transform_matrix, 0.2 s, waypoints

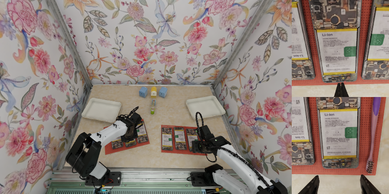R 163 -265 59, 24 -1 -97, -4 -100 0, 57. L 223 165 55, 9 1 -100, 25 -97 1, 0. Camera -113 67 913, 63 -1 -78, 0 -100 1
right matrix: 0.969 -0.045 0.243 0.163 -0.044 -0.999 -0.006 -0.265 0.243 -0.005 -0.970 0.059; gripper: 0.057
left matrix: 0.963 0.251 0.093 0.223 0.252 -0.968 0.009 0.165 0.093 0.014 -0.996 0.055; gripper: 0.000

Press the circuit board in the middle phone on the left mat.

right matrix: 0.969 -0.048 0.242 0.163 -0.047 -0.999 -0.009 -0.265 0.242 -0.003 -0.970 0.058; gripper: 0.056
left matrix: 0.956 0.285 0.067 0.205 0.284 -0.959 0.016 0.163 0.069 0.003 -0.998 0.041
